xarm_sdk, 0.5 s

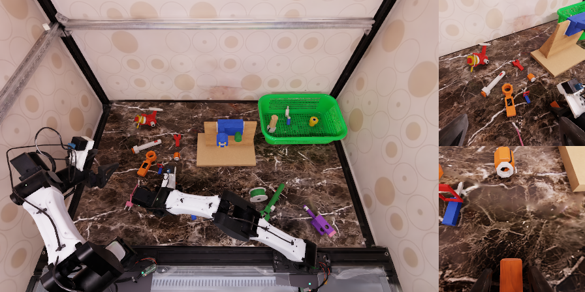R 273 174 18, 70 -2 -71, -6 -100 -3, 35. L 268 358 260, 76 -46 -46, -52 -86 0, 90. Camera -89 -15 912, 53 0 -85, 0 -100 0
right.set_servo_cartesian([273.4, 173.9, 18.0, -177.6, -44.6, -5.3])
right.set_gripper_position(327)
left.set_servo_cartesian([267.6, 357.5, 260.3, 179.6, -62.9, -30.7])
left.set_gripper_position(846)

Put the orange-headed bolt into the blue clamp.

right.set_servo_cartesian([266.4, 174.5, 40.8, -177.2, -44.7, -5.4])
right.set_gripper_position(0)
left.set_servo_cartesian([267.6, 357.3, 260.5, 179.5, -63.0, -30.7])
left.set_gripper_position(839)
